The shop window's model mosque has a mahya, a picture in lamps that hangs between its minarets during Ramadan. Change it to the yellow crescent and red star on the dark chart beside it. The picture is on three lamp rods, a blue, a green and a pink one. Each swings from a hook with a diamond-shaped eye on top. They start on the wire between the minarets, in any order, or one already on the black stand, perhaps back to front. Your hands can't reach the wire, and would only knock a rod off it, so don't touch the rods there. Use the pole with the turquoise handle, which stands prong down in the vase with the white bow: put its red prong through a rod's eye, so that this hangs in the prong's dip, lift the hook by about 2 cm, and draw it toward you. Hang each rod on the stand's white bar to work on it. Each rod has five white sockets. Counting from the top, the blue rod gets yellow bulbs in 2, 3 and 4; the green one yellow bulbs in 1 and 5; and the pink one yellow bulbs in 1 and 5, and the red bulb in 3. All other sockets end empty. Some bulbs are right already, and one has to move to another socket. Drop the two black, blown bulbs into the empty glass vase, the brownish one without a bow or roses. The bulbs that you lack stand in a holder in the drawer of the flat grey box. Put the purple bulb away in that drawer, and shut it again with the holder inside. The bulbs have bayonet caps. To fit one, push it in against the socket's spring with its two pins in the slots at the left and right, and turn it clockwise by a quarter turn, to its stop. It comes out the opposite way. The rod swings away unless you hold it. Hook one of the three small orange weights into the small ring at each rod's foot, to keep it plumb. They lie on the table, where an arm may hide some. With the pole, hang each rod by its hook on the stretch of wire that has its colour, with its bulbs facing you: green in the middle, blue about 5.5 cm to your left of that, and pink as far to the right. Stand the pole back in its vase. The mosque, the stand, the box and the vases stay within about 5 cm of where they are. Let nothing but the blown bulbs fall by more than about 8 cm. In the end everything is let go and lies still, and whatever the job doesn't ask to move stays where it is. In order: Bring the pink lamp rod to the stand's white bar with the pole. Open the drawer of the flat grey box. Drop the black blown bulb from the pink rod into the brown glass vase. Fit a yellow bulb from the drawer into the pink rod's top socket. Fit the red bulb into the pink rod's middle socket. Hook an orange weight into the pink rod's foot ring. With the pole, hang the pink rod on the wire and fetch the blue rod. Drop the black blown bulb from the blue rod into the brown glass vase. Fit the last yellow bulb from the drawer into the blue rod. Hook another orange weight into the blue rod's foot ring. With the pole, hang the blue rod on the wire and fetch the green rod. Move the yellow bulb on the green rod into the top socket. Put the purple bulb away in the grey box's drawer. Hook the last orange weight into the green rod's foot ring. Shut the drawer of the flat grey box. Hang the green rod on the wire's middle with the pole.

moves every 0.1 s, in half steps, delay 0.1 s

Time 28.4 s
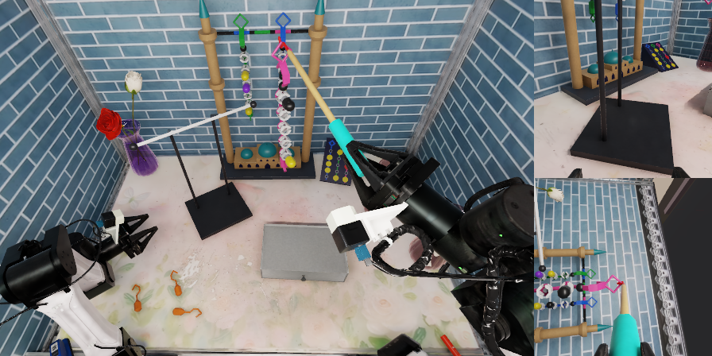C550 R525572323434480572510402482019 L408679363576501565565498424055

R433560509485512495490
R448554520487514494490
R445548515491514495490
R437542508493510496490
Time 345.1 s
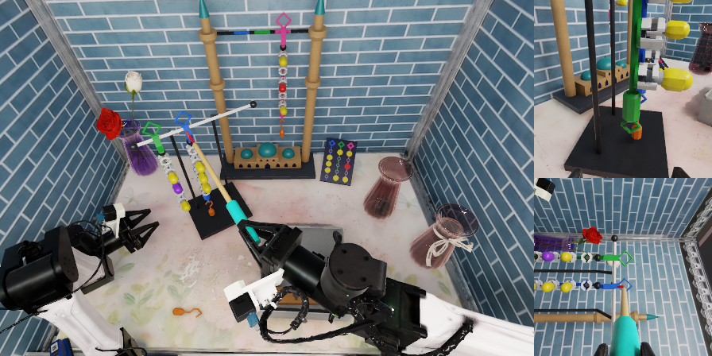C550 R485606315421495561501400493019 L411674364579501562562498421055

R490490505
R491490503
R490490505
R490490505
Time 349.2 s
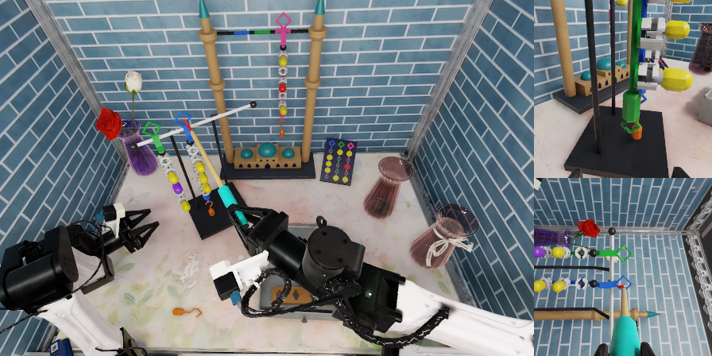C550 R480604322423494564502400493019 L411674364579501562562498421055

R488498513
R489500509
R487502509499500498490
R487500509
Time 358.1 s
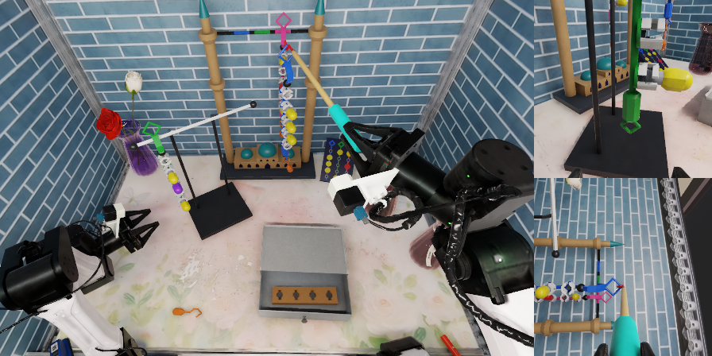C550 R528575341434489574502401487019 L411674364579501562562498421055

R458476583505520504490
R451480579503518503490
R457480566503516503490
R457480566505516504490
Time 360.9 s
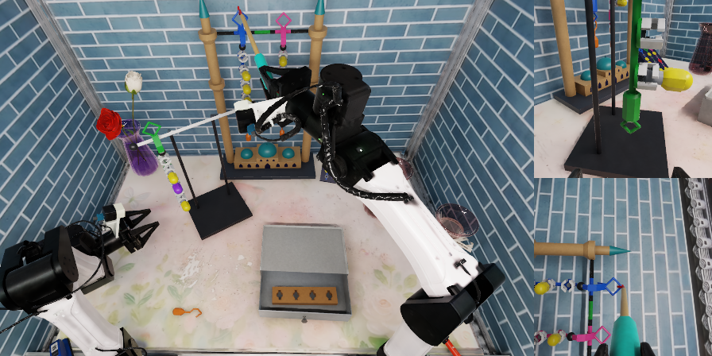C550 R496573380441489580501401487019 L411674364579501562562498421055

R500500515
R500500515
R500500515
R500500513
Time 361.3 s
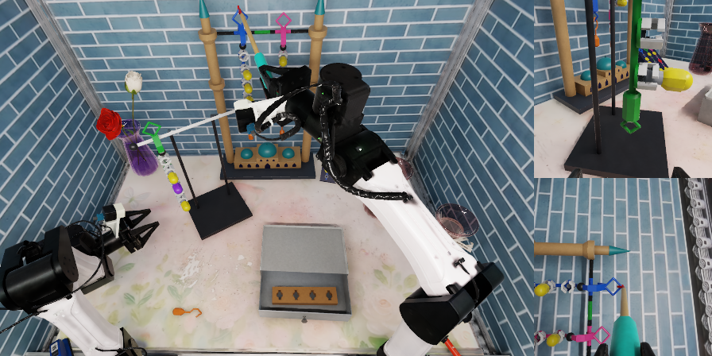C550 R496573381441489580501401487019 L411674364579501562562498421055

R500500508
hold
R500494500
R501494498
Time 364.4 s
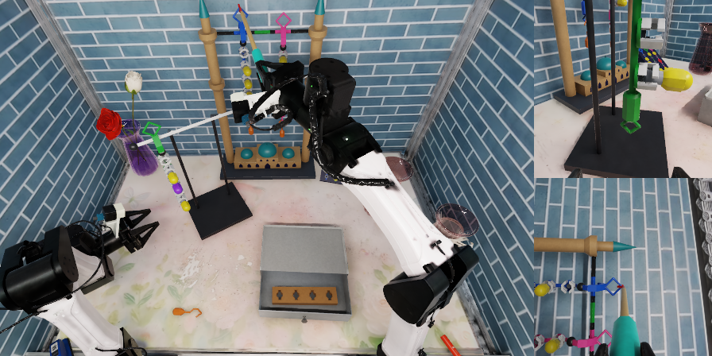C550 R494575390443489581500401487019 L411674364579501562562498421055

R501492517
R501492509
R504490501
R504490499
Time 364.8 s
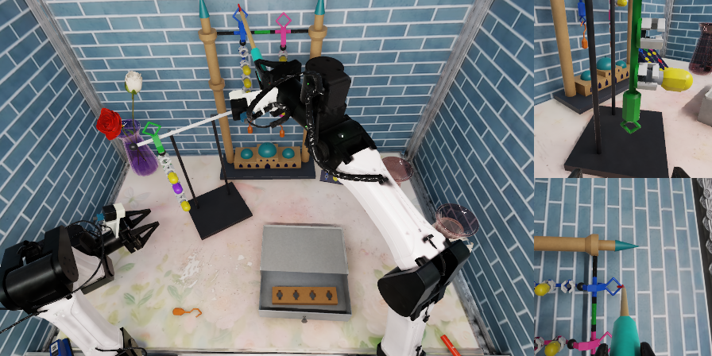C550 R493576392443489582500401487019 L411674364579501562562498421055

R504494499502500501490
R505498497
R504502495500500500490
R504508495498500499490
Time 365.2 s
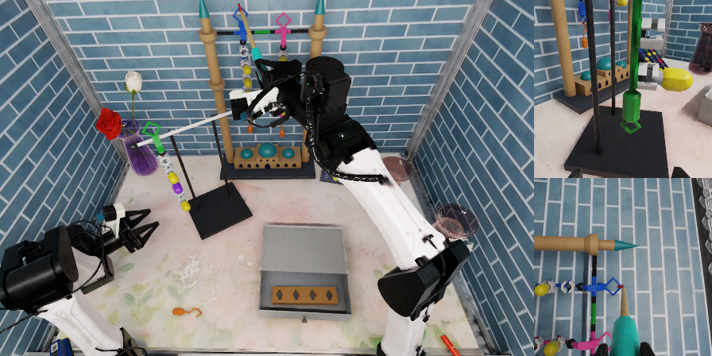C550 R493575392443489582501401487019 L411674364579501562562498421055

R504512493
R505510489496500499490
R507510485494500498490
R508510480493500496490
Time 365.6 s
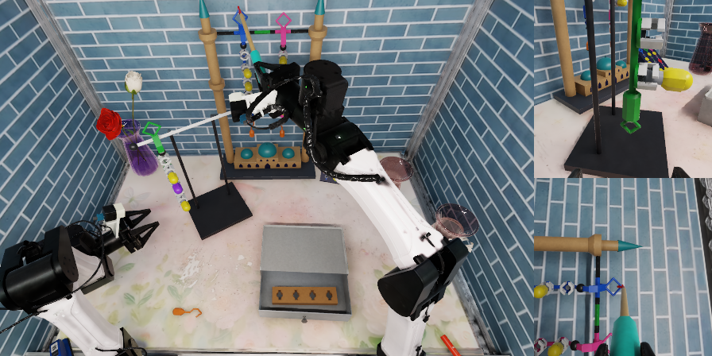C550 R493578393443489582500401487019 L411674364579501562562498421055

R509510478493500496490
R507514477493500496490
R506516479493500496490
R505516483491500495490
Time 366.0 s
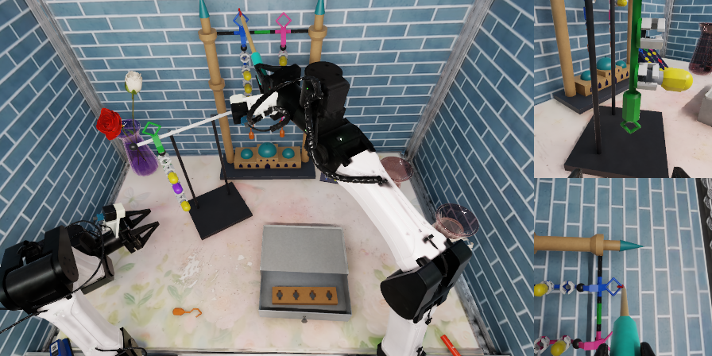C550 R493578392443490582500401487019 L411674364579501562562498421055

R505514485493500496490
R506514487493500496490
R506514487493500496490
R506514487493500496490
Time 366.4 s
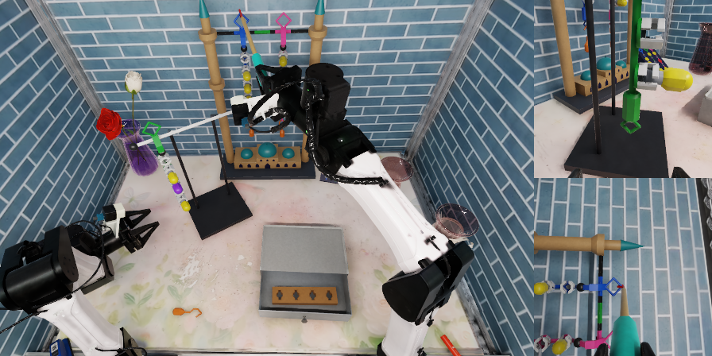C550 R493578392443490582500401487019 L411674364579501562562498421055

R504514487493500496490
R505512491492500498490
R502512494492500498490
R501514498492500498490
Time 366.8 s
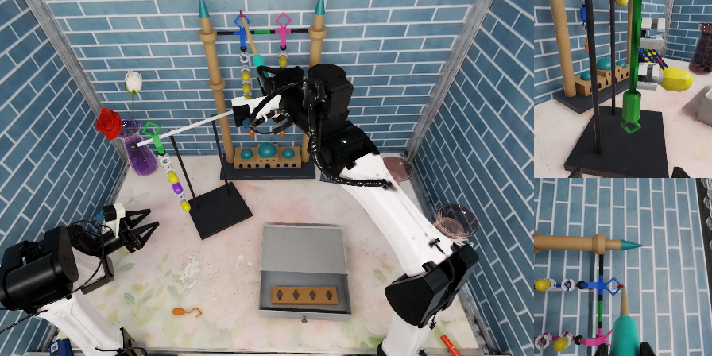C550 R494578390443490582500401488019 L411674364579501562562498421055

R498514501494500498490
R497514503494500498490
R497514503
R497512503
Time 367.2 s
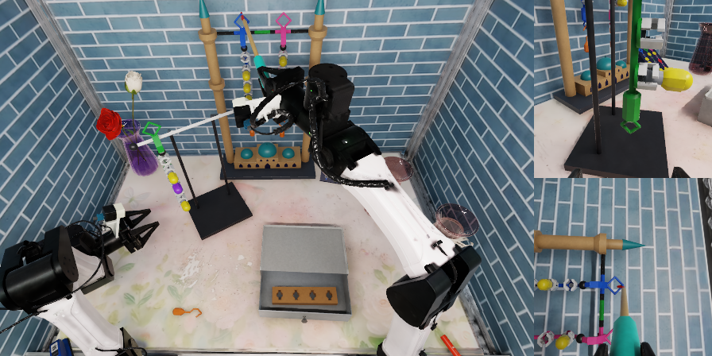C550 R495579390443492582499401489019 L411674364579501562562498421055

R497510503
R497508503
R497506503
R498506501
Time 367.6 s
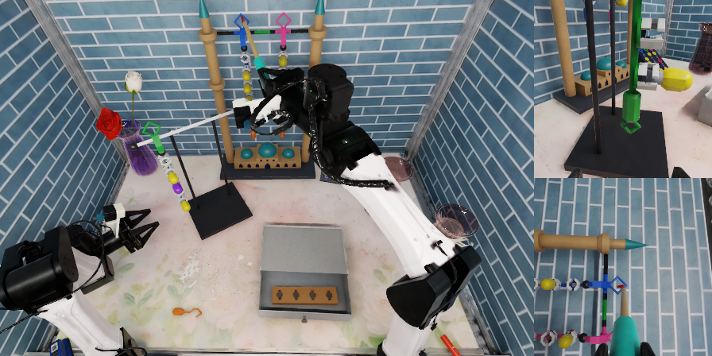C550 R495579390443493582498401490019 L411674364579501562562498421055

R498504501
R498504501
hold
hold
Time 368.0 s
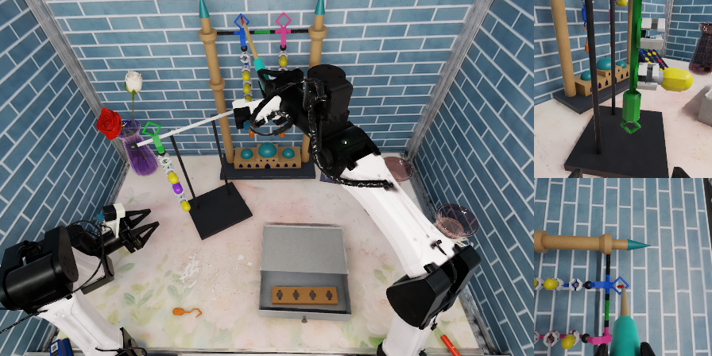C550 R494580390443493582498400491019 L411674364579501562562498421055

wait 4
R498498499
R499500498
R500500494
R501500490
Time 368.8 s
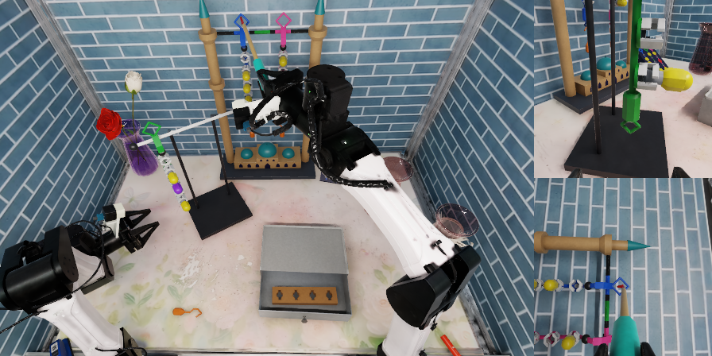C550 R494580390443494582498400491019 L411674364579501562562498421055

R505496485500500500490
R506492479
R509492478
R511492476500498500490
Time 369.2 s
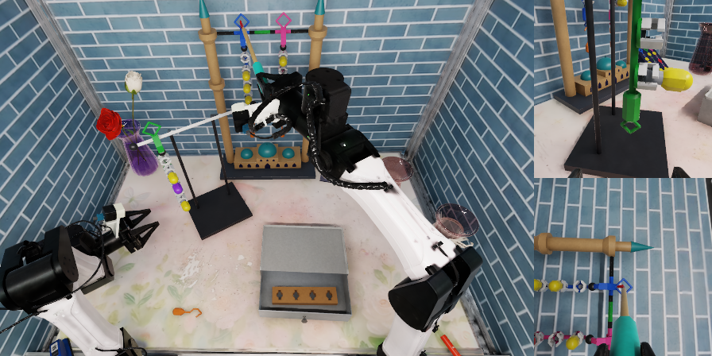C550 R494582389443494582498400492019 L411674364579501562562498421055

R511492476
R509492476
R508494480
R505492483
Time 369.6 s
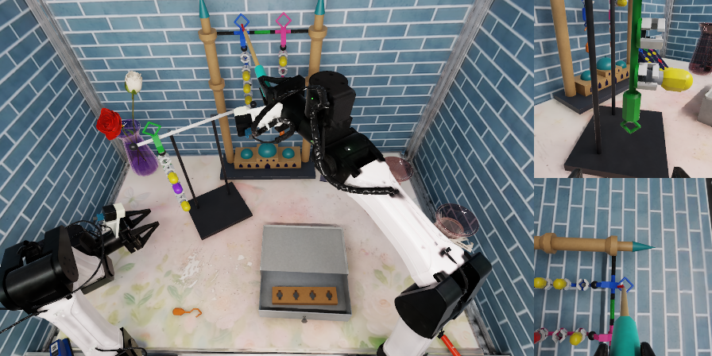C550 R495582386443495582497400493019 L411674364579501562562498421055

R503490489
R503488490
R503488490
R505486491
R504488493
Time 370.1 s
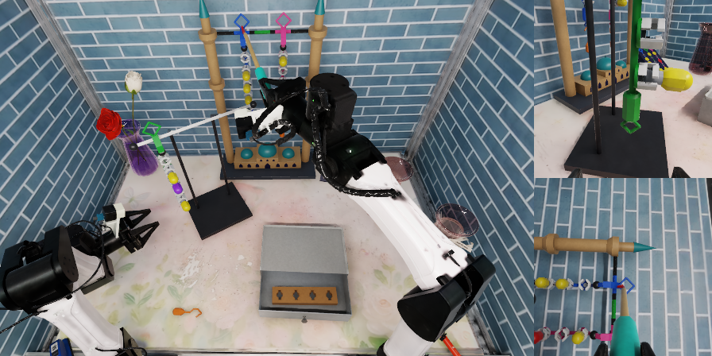C550 R495582385443496582497400493019 L411674364579501562562498421055

R502490494
R501494496
hold
hold
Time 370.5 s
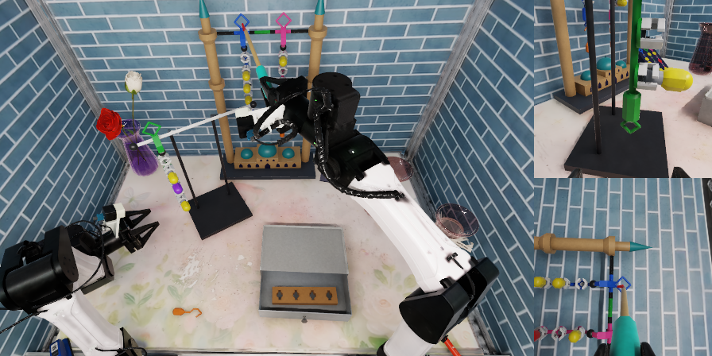C550 R496581384443495582498400492019 L411674364579501562562498421055

hold
R503498482 L516502509500506500500
R509498463 L532504520500512500500
R517498445 L527504521500510500500
R522492434504498501490 L518504516500508500500
R541494435 L504504507
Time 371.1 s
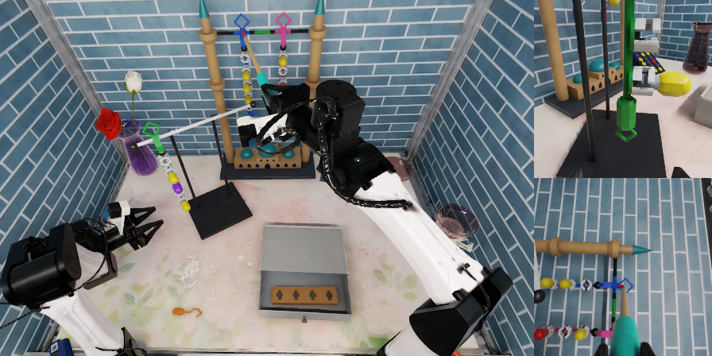C550 R497582378441496581497400493019 L414674366582501558558499418055

R553502441 L498502506
R545506463 L498502506
R550510471 L498504506
R559516476499502502490 L499504504
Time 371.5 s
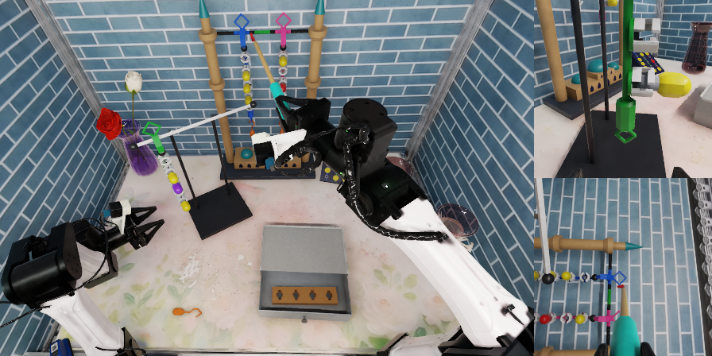C550 R504581367441493580499401490019 L414674366582501558558499418055

R569528473 L499504502
R573522468498502501490
R572514463497500503490
R571516465497500503490
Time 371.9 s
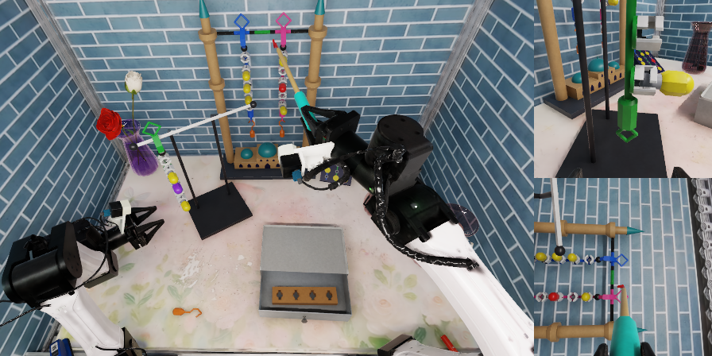C550 R517583361444492582500401490019 L414675367582501558558498418055

R543520482495498503490
R545528491491502503490
R551534497486506506490
R568538496483510509490
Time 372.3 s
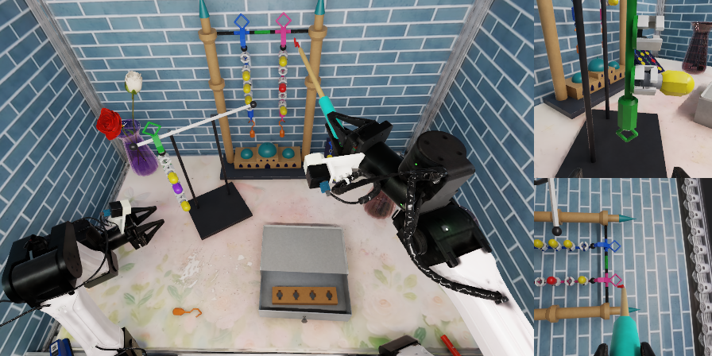C550 R527583355445489583503401488019 L414675367582501558558498418055

R581532495478516516490
R580530497472518523490
R554534508473514519490
R548540515467514526490
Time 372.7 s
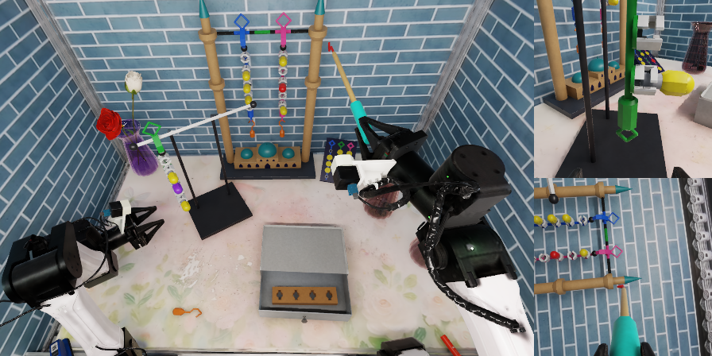C550 R541583352455487589511401491019 L414675367582501558558498418055

R550544520463514531490
R564542517461520538490
R571536513462524541490
R568530504466524544490
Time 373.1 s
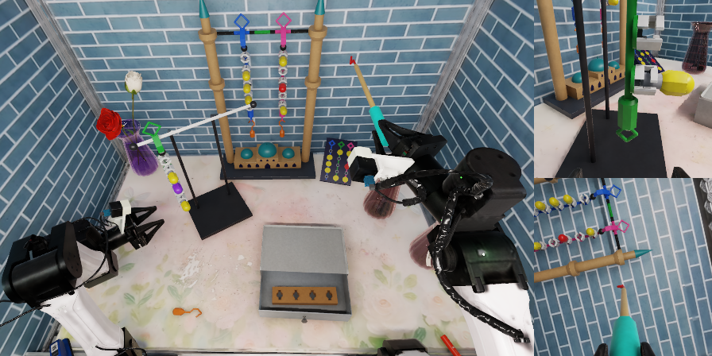C550 R549586352465492593525403501019 L414675367582501558558498418055

R569522500468524545490
R570518496471526546490
R569516492473528548490
R566518489475528549490
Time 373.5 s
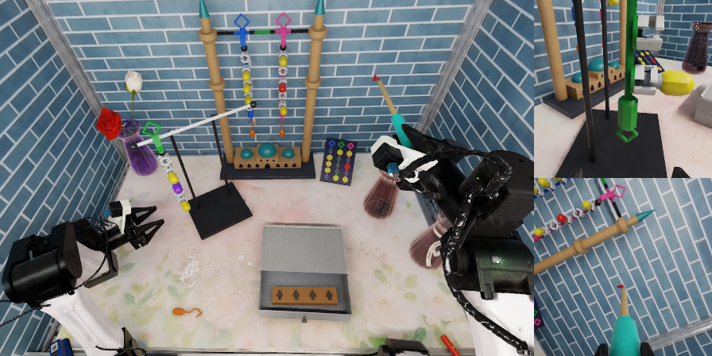C550 R559588351477497597545411508019 L414675367582501558558498418055

R568520489475528549490
R569520487477530549490
R567522485479530550490
R562524481480530550490
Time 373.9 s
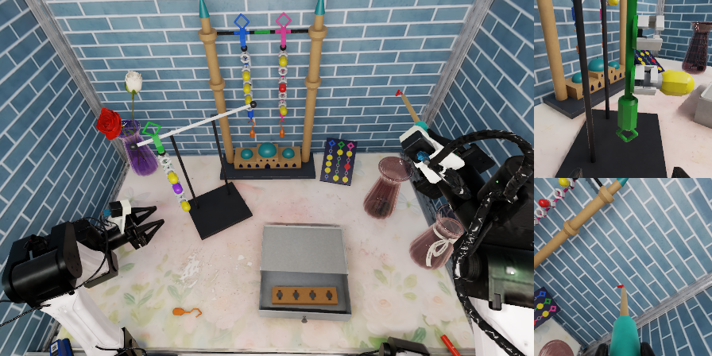C550 R569588347491501600565424507019 L414675367582501558558498418055

R561522479482530551490
R559522476484532552490
R560522474485532550490
R558524474487532550490
